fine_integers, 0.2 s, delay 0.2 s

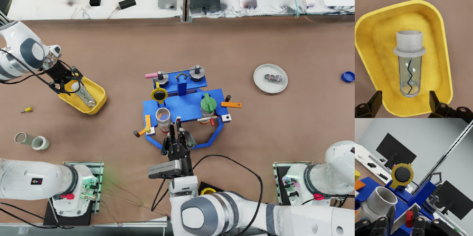R 171 50 316, 99 12 -5, 13 -77 62, 29. L 427 546 122, -18 -16 -97, 68 -73 0, 72. Camera -14 30 934, 33 2 -94, 0 -100 -2
17123,4974,31597,18857,7855,18624,2877,42661,54561,12236,28263,11144,-3431,7176

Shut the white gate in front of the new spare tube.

16454,8973,28566,19031,7718,18544,2908,42650,54555,12236,28259,11143,-3457,7159
